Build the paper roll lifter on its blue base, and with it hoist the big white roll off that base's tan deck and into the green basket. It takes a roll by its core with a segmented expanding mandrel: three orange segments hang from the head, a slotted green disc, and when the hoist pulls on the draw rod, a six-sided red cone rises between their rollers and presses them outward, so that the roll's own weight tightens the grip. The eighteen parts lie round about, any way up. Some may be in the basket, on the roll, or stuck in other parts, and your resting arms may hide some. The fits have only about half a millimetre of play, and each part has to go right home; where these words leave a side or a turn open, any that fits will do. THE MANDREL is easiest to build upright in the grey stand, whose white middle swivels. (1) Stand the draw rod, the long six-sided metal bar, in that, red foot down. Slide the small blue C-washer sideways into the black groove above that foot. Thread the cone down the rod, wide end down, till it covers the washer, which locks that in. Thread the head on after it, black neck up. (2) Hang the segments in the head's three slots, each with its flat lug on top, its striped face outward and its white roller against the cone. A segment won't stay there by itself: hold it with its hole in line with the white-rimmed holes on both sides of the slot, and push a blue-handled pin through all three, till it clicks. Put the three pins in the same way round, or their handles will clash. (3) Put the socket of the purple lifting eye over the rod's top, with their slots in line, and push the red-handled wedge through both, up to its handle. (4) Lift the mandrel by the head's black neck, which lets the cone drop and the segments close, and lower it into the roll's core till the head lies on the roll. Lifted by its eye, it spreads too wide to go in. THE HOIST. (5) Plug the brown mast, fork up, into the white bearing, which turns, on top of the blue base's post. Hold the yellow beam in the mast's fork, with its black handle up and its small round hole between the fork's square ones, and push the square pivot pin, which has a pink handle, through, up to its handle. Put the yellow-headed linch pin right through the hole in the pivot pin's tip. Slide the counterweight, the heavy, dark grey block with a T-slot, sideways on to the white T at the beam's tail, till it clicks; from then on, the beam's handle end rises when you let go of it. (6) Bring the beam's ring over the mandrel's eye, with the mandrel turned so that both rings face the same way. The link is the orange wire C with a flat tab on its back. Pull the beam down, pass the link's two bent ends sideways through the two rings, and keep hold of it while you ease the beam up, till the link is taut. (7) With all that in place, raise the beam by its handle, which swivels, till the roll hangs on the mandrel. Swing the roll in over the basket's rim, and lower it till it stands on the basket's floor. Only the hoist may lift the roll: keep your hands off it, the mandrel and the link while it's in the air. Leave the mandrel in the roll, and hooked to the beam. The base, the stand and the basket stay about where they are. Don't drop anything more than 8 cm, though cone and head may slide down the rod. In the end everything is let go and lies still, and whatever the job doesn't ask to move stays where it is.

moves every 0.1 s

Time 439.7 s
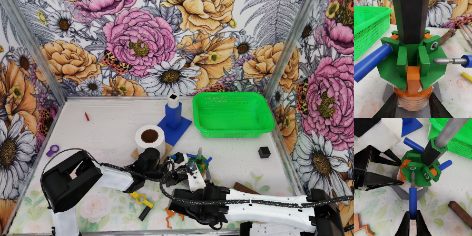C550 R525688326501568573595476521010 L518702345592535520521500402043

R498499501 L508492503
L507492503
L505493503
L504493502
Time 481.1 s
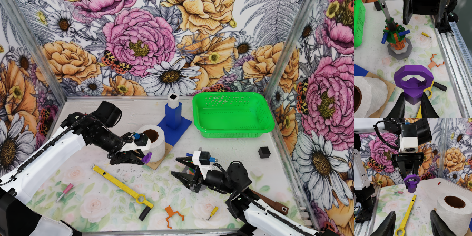C550 R503661330405491529529505596048 L477665336570571492487502401021

R494480494508496504500 L519482489500509490490
R493477494509496504500 L517484489500508491490
R492474494509496504500 L516484489500508491490
R493472494510496505500 L515484491500507491490
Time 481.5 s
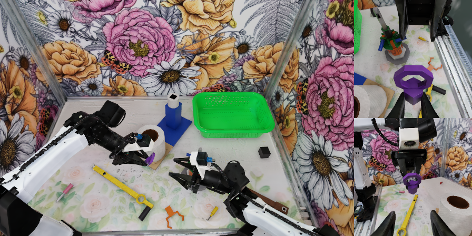C550 R501661329404491527527505596048 L480664334572569488482502402021

R496474496509497505500 L515486491499507492490
R498478497508498504500 L515488491499507492490
R499477497508498504500 L513489492499507493490
R499477496509498505500 L511489493500506493490
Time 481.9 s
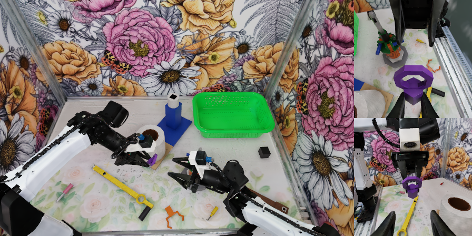C550 R500660329404491526526504596048 L482664333572568485479501402021

R499477496509498505500 L509488494500505493490
R500481496508498504500 L508487493500504493490
R500486497505498503500 L508487493500504493490
R500492497503498501500 L508487493500504493490
